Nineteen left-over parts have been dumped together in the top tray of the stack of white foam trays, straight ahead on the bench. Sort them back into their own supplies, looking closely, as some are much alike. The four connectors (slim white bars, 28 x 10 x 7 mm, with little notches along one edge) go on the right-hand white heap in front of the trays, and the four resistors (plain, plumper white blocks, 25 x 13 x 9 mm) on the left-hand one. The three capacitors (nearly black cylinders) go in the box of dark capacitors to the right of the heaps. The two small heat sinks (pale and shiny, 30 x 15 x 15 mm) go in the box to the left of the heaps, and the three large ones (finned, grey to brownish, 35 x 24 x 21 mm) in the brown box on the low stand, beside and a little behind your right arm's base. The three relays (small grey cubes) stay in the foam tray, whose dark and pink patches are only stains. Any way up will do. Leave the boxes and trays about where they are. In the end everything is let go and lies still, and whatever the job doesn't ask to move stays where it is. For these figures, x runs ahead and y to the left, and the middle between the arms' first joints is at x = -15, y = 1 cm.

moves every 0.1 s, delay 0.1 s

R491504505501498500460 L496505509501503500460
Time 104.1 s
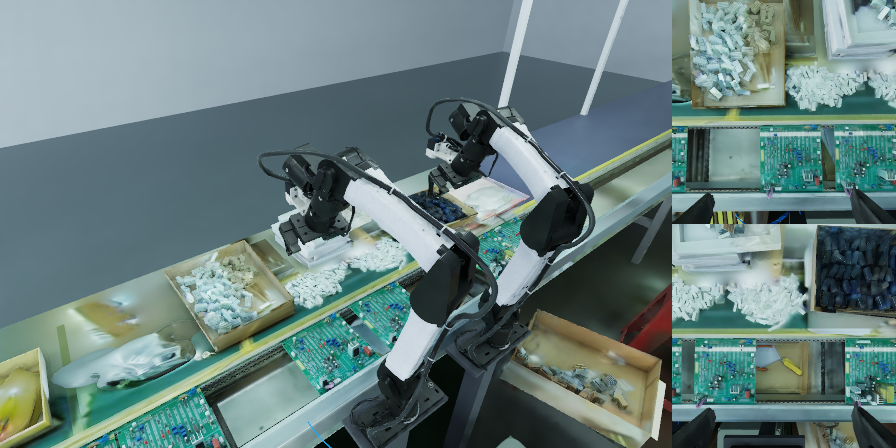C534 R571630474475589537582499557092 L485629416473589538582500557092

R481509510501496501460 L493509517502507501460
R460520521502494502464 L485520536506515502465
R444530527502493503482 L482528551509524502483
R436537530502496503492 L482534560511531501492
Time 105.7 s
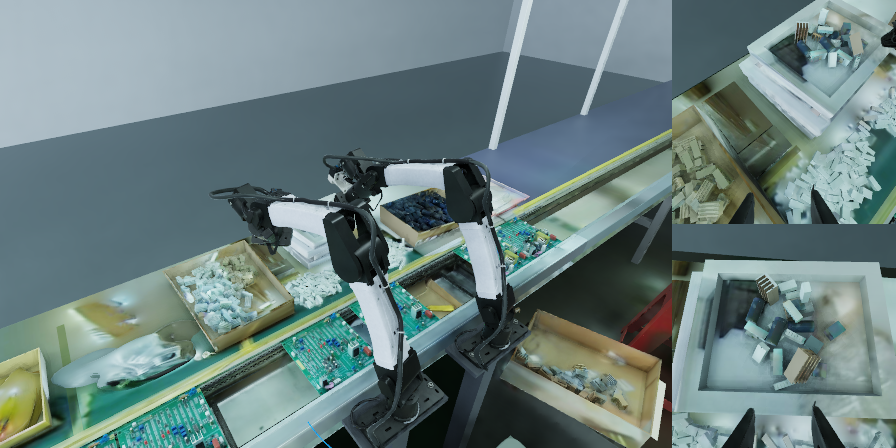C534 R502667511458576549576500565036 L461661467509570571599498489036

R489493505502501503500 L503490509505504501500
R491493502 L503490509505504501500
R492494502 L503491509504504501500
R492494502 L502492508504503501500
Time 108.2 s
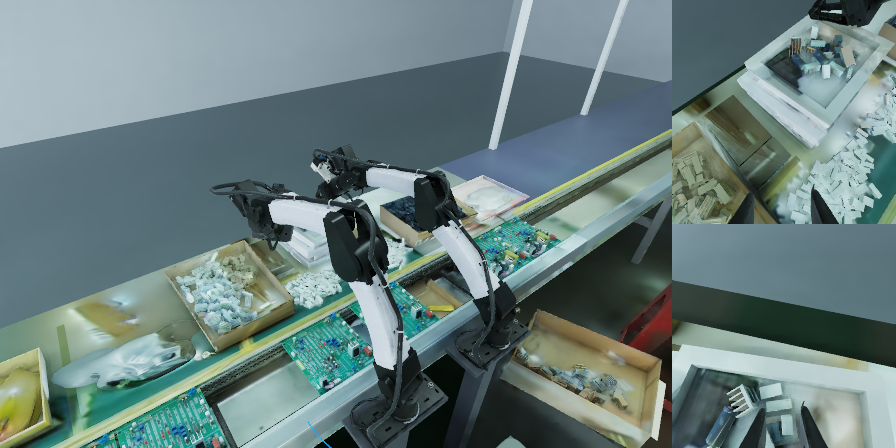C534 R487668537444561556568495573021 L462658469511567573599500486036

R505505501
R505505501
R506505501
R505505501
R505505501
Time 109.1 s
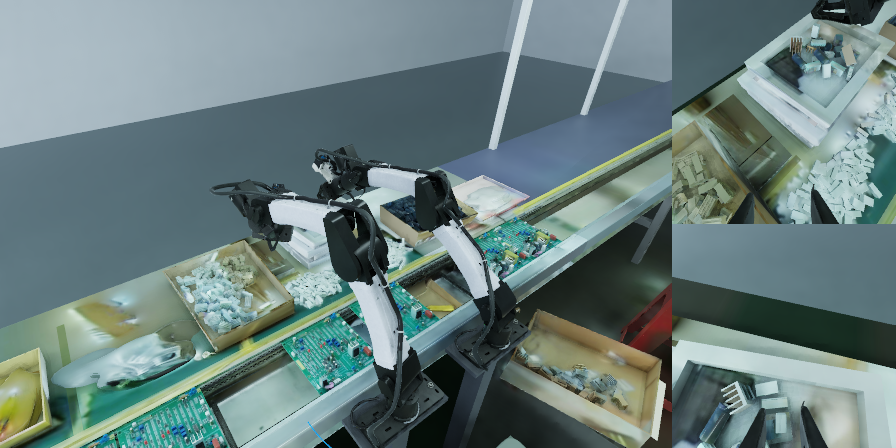C534 R488668537443562554566496575021 L462659469510568573599500486036

R501502499
hold
hold
hold
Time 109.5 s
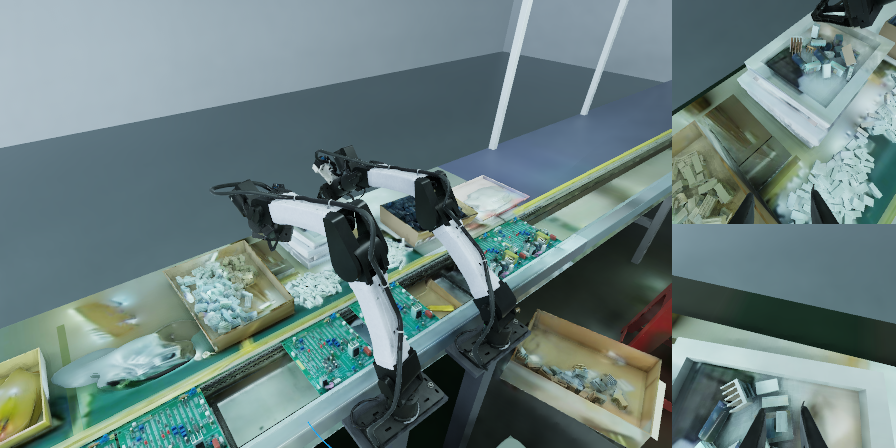C534 R488669537443562554566496575021 L462659469510568573599500486036

hold
R499506499499500499500
R497514499498500498500
R497520499497500497500
R498525500497500497500
R498522501498501498500
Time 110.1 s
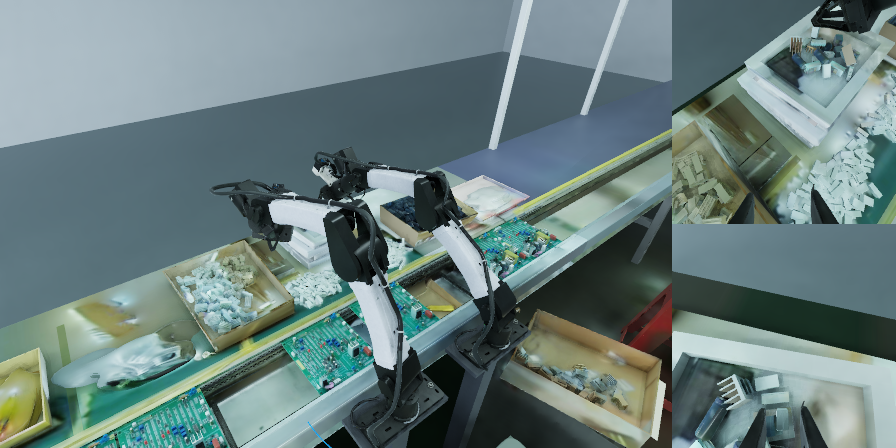C534 R488674537445565552566496575021 L462659469510568573599500486036

R498515501499501499500
R498508501
R498505502
R498505502
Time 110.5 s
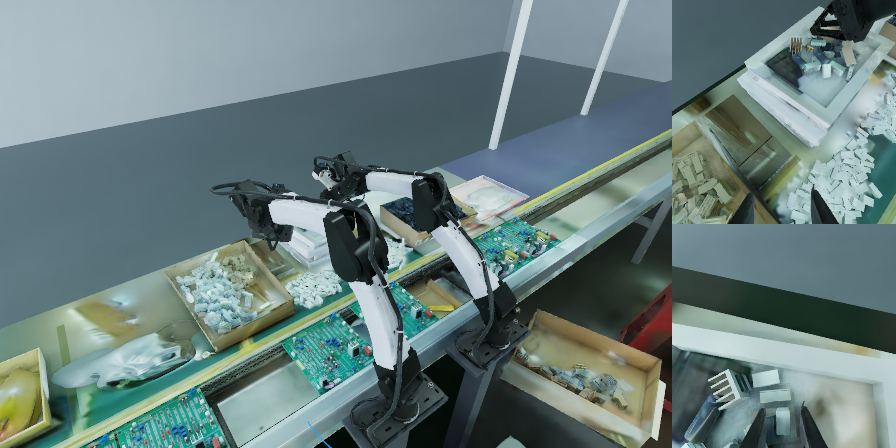C534 R488676537445566551566496575021 L462659469510568573599500486036

R498504502
R498503502
R498502502
R498502502
R498502502
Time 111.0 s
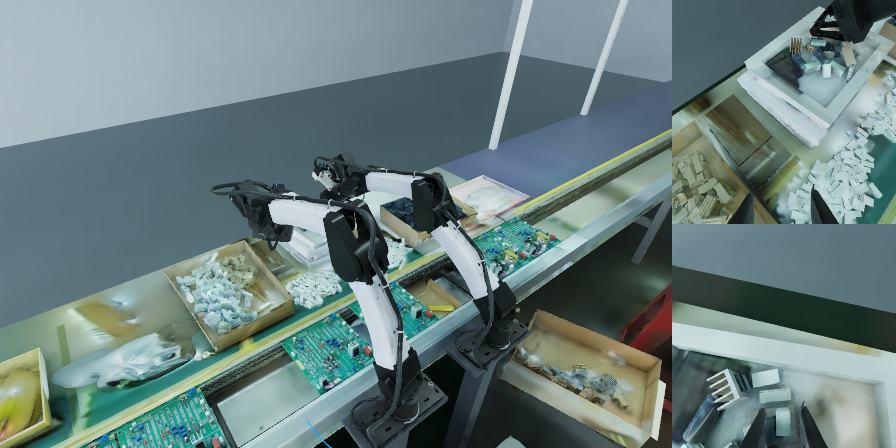C534 R489676537445566551566496575021 L462659469510568573599500486036

R498501502
R499498503
R499497502
R499497501
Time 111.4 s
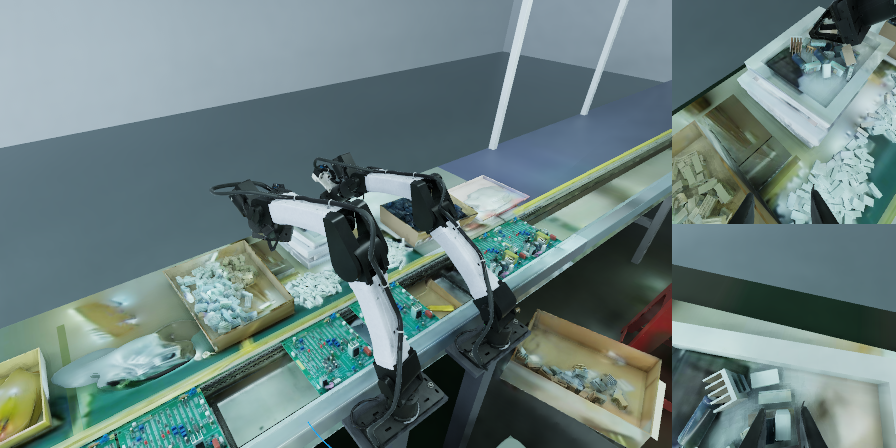C534 R488678537446567551566496575021 L462659469510568573599500486036

R499497501
R499497501
R499498501
hold
hold
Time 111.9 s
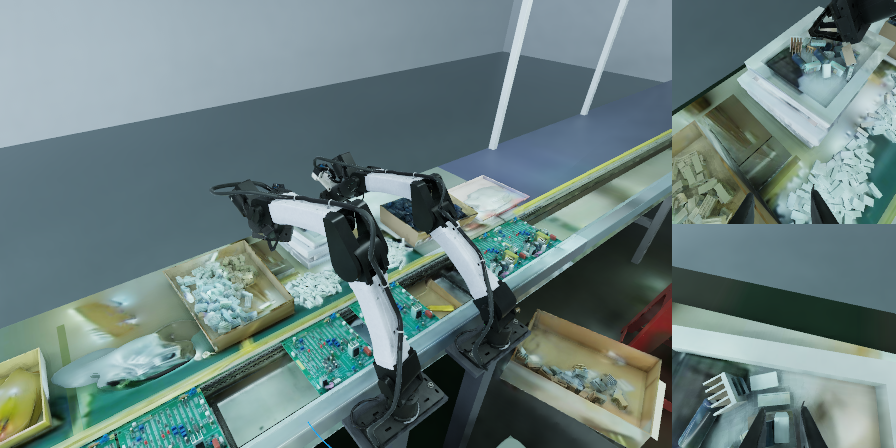C534 R488677537445566552566496575021 L462659469510568573599500486036

hold
hold
R500500499500500500486
R500500499500500500486
R500500499500500500495
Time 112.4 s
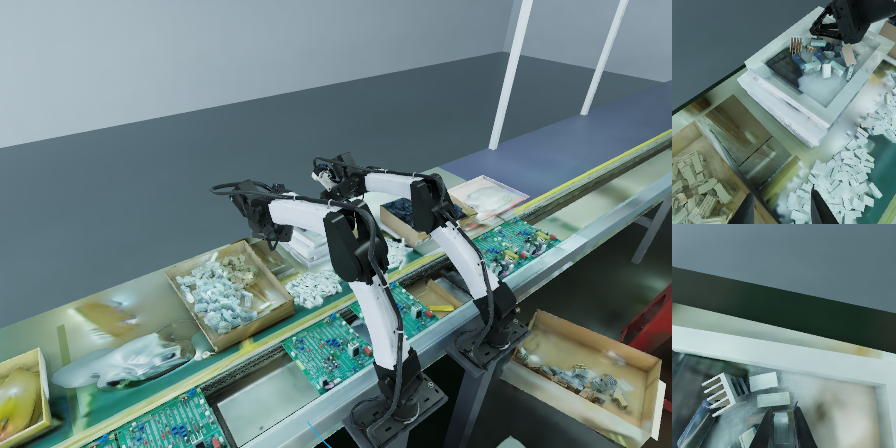C534 R488677537446566552567497575009 L462659469510568573599500486036

hold
R500499499
R500498499
R500483499502499502500
R500468499504499504500
R501453498506499505500
R502438497508500507500
R502435497509500507500
R502437497508499507500
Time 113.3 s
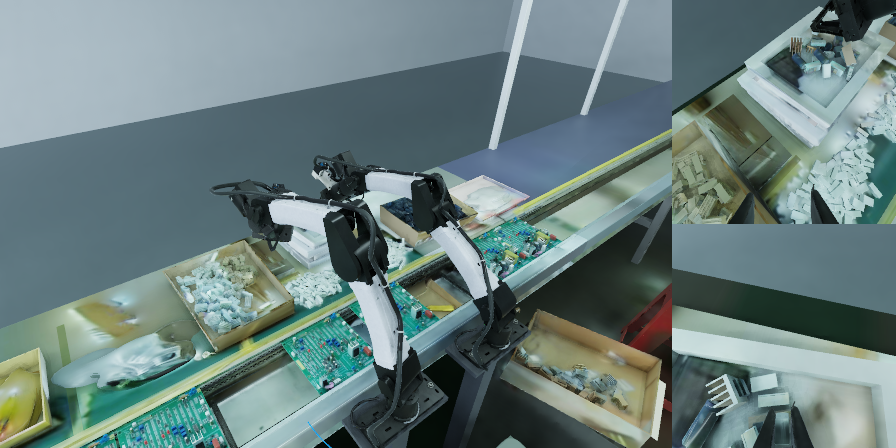C534 R488672537444564553567496574009 L462659469510568573599500486036

R503447488505499504500
R503457479502499502500
R503462461498500498500
R503468444495500495500
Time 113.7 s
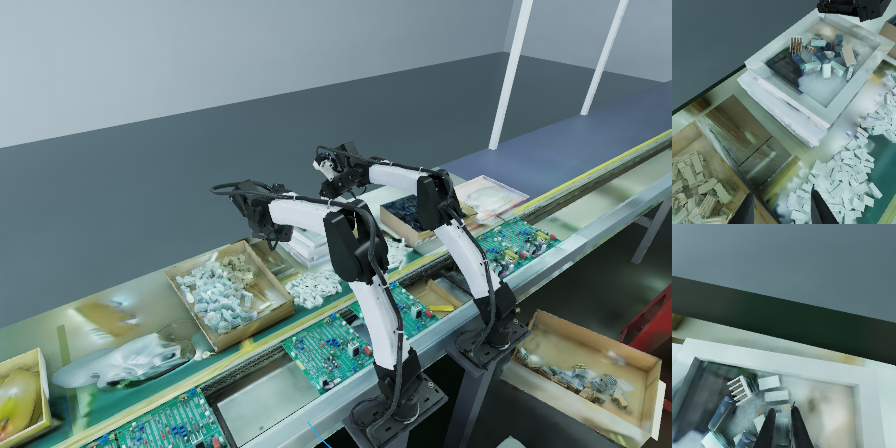C534 R489665533445565553567496574009 L462659469510568573599500486036

R502474437493500493500
R503481437492501492500
R505485448494502493500
R507487458496502495500
